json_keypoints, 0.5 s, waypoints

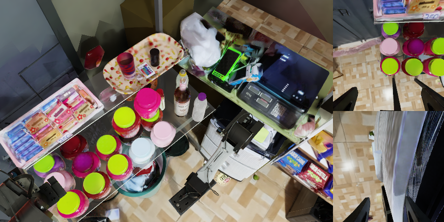R 46 -551 -48, 5 -23 -97, 21 -95 24, 52. L 276 236 407, 49 1 -87, 1 -100 -1, 92. Camera -69 16 1231, 35 -29 -89, -64 -77 0
{"right": {"points": [39.2, -523.3, 68.8, 38.0, -516.7, -56.3, 53.2, -585.2, -39.3]}, "left": {"points": [217.3, 235.4, 511.9, 276.2, 180.3, 406.8, 275.3, 292.5, 407.4]}}

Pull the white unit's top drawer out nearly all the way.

{"right": {"points": [42.2, -524.9, 58.0, 41.3, -519.7, -67.1, 56.8, -587.3, -49.5]}, "left": {"points": [217.2, 235.4, 511.9, 276.2, 180.3, 406.9, 275.3, 292.5, 407.5]}}
